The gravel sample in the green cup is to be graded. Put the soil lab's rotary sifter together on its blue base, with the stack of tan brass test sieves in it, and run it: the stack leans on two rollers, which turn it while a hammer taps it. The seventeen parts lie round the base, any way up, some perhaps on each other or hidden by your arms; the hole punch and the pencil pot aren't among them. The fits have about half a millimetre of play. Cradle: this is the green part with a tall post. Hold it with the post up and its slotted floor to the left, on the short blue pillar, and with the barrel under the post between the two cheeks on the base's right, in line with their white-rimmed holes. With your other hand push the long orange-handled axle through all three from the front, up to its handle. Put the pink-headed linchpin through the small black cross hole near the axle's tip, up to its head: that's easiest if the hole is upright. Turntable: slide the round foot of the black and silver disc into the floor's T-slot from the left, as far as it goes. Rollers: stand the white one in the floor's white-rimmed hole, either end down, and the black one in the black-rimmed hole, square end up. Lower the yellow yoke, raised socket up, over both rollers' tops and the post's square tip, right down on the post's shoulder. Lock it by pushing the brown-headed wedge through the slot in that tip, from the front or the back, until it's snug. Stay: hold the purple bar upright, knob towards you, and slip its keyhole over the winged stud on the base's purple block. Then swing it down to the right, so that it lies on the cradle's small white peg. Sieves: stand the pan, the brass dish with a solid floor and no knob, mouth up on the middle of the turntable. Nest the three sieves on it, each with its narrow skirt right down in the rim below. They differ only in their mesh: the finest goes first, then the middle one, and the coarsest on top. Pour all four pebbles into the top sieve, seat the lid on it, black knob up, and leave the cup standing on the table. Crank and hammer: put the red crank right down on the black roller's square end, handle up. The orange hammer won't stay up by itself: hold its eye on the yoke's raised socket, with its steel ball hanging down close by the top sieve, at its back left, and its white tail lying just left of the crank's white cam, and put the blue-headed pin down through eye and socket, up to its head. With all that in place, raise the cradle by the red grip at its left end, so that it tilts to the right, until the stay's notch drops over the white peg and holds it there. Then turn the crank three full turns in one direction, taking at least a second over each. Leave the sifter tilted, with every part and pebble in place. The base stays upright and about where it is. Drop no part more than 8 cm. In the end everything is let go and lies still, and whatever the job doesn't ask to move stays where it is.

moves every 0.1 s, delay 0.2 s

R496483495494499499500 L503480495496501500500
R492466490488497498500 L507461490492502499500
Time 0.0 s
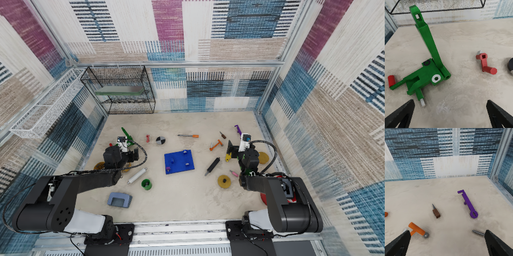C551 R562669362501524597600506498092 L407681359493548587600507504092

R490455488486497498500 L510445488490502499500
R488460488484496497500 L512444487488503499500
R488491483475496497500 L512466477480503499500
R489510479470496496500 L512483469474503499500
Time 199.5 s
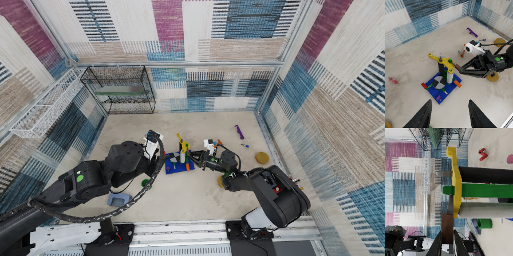C551 R493656335407501536501600500013 L471623317547557567582499443046

R496499492500497500490
R497499493
R498499493
R498499494
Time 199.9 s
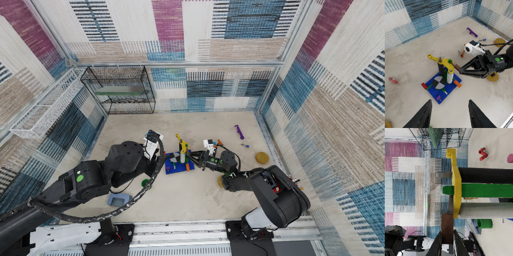C551 R493656334407501536501600499013 L471623317547557567582499443046

R499499494
R499499495
R499499496
R499499496
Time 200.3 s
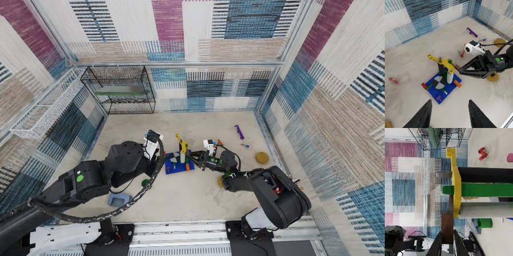C551 R493656334407501536501600499013 L471623317547557567582499443046

R499499496
R500499496
R500499498
hold
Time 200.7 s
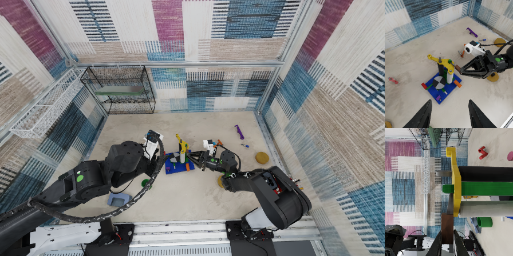C551 R493656334406501535501600499013 L471623317547557567582499443046

hold
hold
hold
hold
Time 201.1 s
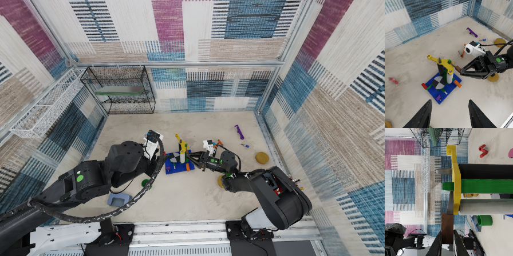C551 R492656333406501534501600499013 L471623317547557567582499443046

R500500502
R501500497
R501500494
R502500492
R502500491
R502500491
R501499491
R500499491
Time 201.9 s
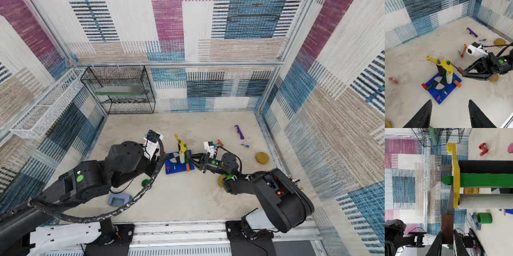C551 R493656331406501535501600499013 L471623317547557567582499443046

R499500493
R499501496
R498501498
R498501498
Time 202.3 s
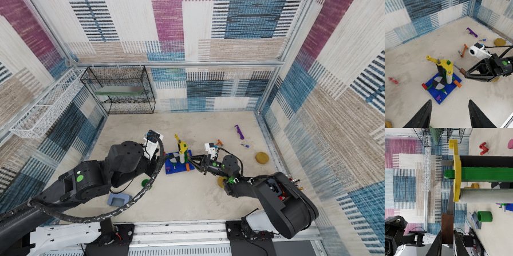C551 R494656329406500535500600500013 L471623317547557567582499443046

R498500498
R498500498
R498501498
hold
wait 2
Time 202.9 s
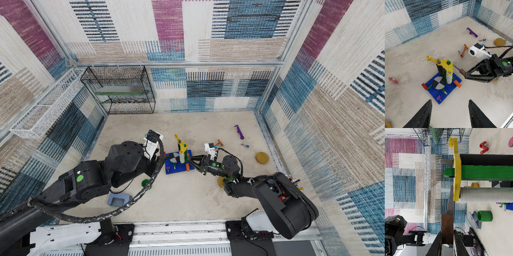C551 R494656328406500535500600500013 L471623317547557567582499443046

hold
R498500502
R496499504
R495497506
R495496507
